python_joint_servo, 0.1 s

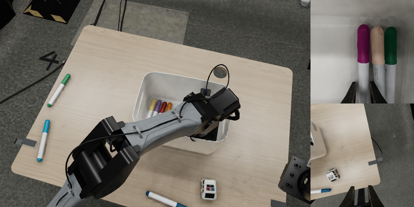R joints -14 72 79 -76 -1 -2, 255 -289 233, 36 -8 -93, -20 -98 1, 22. L joints -41 133 108 -53 -8 -44, 391 -80 24, 25 -3 -97, 6 -100 5, 23. Camera 61 -35 807, 44 12 -89, 27 -96 0
right.servo_j([-0.237, 1.251, 1.385, -1.325, -0.009, -0.030])
right.gripper.move(0.022)
left.servo_j([-0.714, 2.327, 1.892, -0.926, -0.139, -0.763])
left.gripper.move(0.023)

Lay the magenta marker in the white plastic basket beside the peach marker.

right.gripper.move(0.021)
left.servo_j([-0.713, 2.278, 1.953, -0.969, -0.137, -0.762])
left.gripper.move(0.028)
